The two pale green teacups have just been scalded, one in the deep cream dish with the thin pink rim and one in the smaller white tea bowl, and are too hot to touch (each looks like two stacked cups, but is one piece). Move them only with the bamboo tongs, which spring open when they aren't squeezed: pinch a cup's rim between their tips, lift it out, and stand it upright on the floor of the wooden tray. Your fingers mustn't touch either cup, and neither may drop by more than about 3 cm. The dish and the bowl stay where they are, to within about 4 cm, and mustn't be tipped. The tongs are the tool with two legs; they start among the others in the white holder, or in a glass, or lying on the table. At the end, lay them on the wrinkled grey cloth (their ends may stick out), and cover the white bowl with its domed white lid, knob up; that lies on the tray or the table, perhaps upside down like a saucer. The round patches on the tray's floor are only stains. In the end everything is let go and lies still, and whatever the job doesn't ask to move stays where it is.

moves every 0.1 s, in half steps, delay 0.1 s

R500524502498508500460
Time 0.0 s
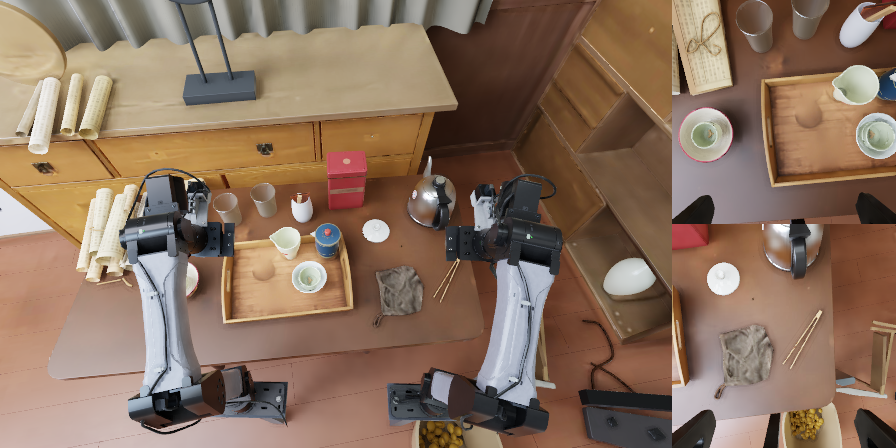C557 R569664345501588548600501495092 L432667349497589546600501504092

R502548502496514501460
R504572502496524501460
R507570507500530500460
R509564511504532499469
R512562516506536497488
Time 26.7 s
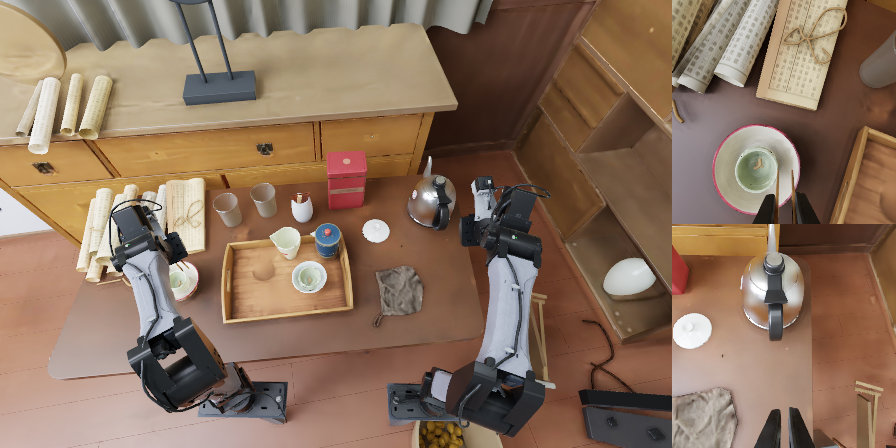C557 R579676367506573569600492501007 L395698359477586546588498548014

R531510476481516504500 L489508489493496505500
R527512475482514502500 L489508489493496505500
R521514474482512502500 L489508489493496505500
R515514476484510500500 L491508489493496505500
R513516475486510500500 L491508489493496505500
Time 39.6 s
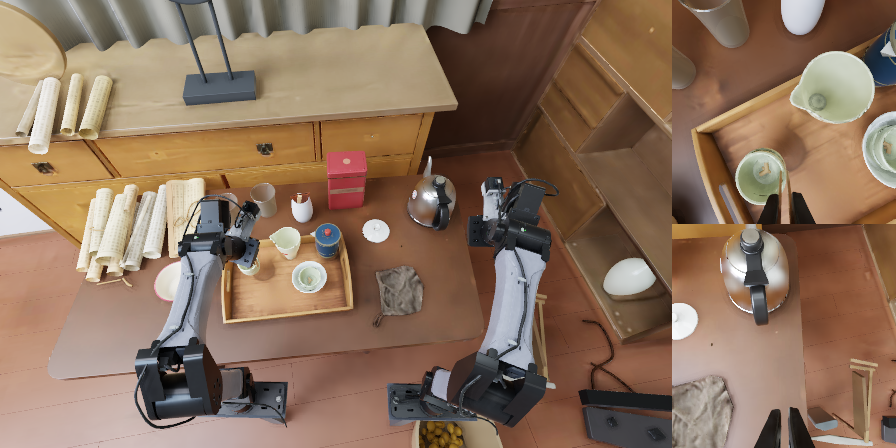C557 R584677364510579561600493493007 L445701363516587547594501466010

hold
L500504500
L500510500
L498512500
L498518500
L500524500
L498526500
L498532498
L499538496
L499538494
L499538496
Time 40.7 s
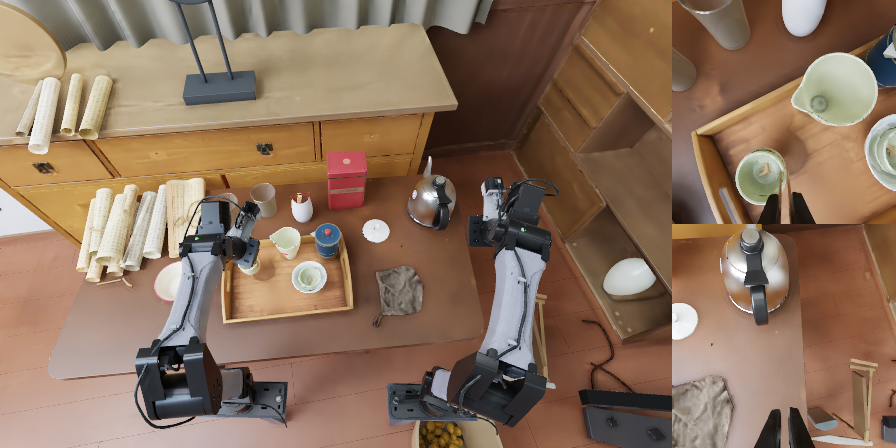C557 R584677364510579561600493493007 L445702364516586548594501466010

L499538496
L500534496
L500536496
L499536496
L499536496
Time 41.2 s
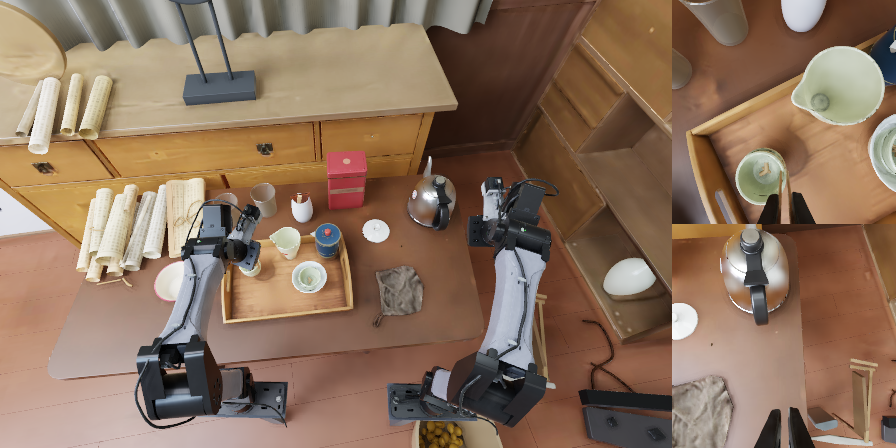C557 R584677364510579561600493493007 L445705363516586548594501466010

L499538496
L499538496
L499538496
L499540496
L499546494
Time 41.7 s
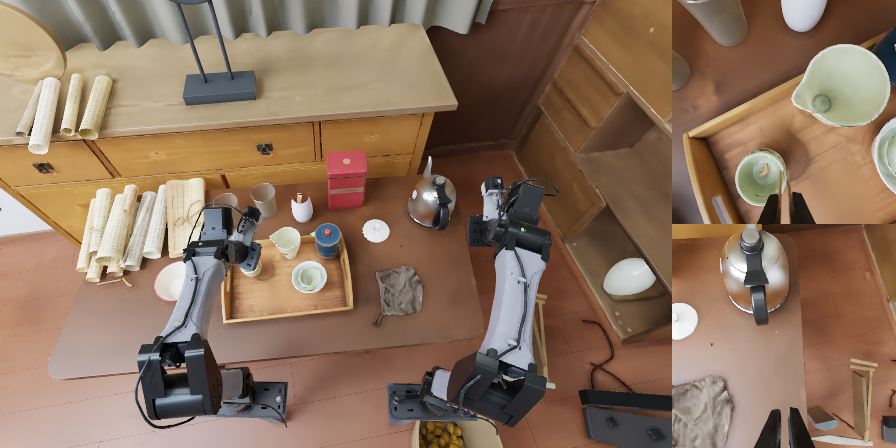C557 R584677364510579561600493493007 L445706364517585549594502466010

L497546490494498499500
L500500500500500500500
L500500500
hold
L500506496
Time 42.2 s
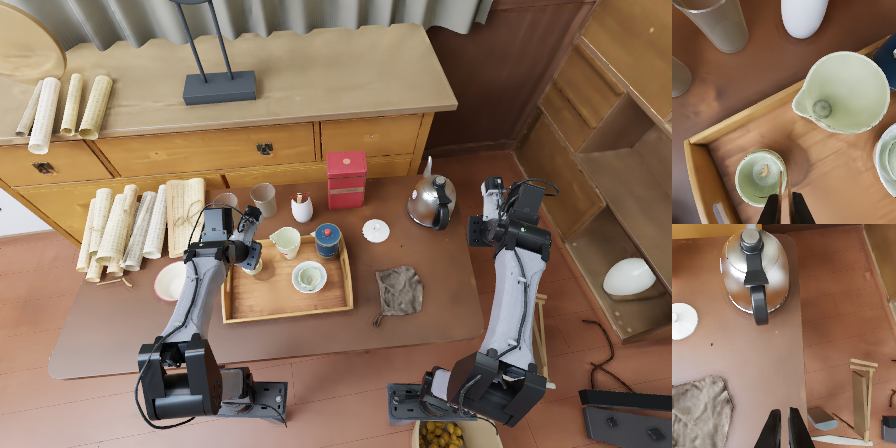C557 R584677364510579561600493493007 L446706365517584551594502465010

L499508496498500500505
L499508496498500500505
L499508496
L499508496
L499510496
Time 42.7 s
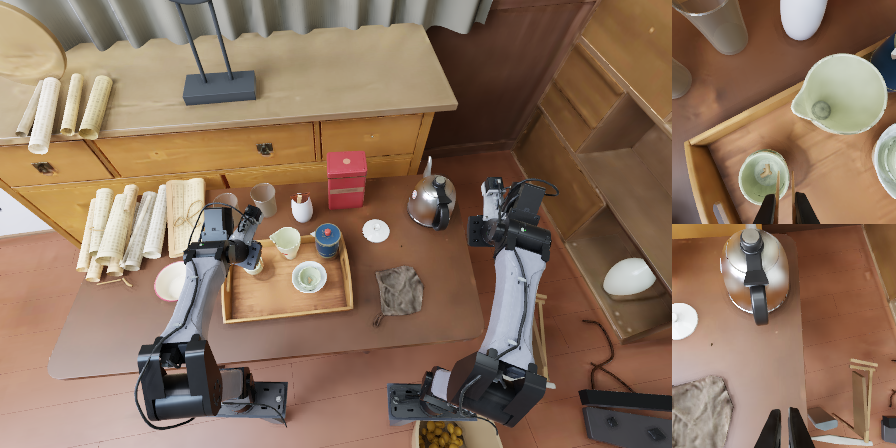C557 R584677364510579561600493493007 L446706365517584552594502465014

L499510496
L499510496
L499510496
L499510496
L499510496
L499510496
L499510496
L499510496
L499508496
L499508496
L499508496
L499508496
L499508496
L499508496
L498508498
L498506498
L498504500
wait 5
L498480500
L498458500
L504430499
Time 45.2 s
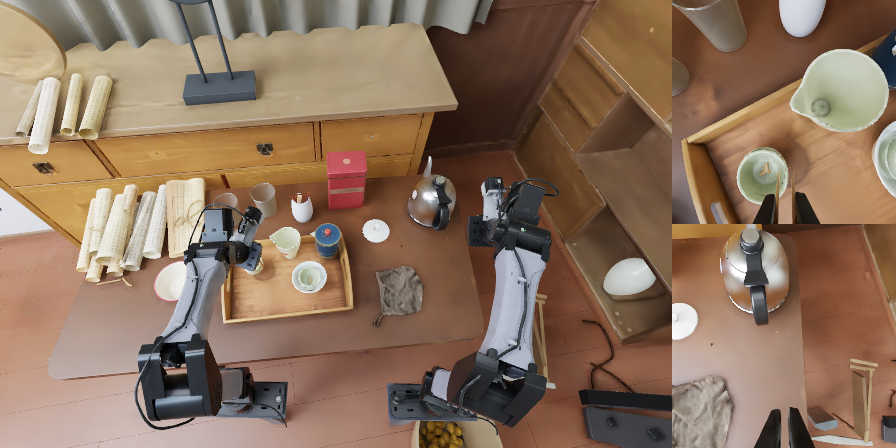C557 R584677364510579561600493493007 L446707365517584551594502465014

L510406499
L536420488
L566450474494498499500
L575474463490496499500
L571478466492490501500
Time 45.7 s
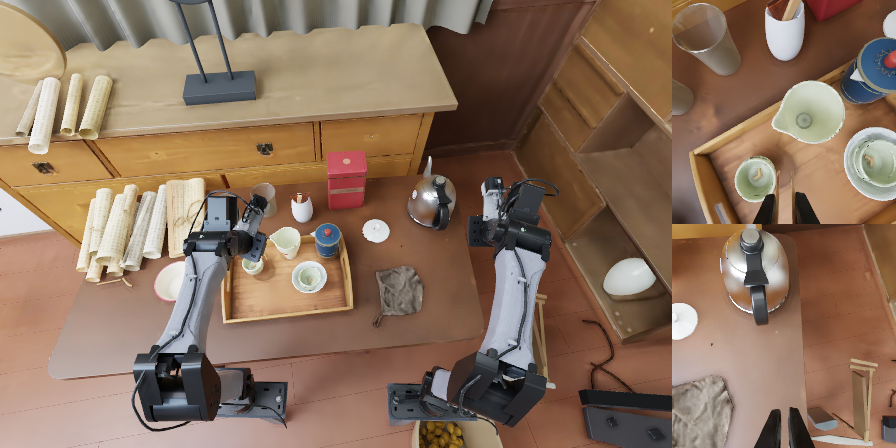C557 R584677364510579561600492493007 L453695365520583552592502460014

L564474472496484501500
L563470476498482502500
L536472484500482502500
L528476489502480502500
L521480493502480502500
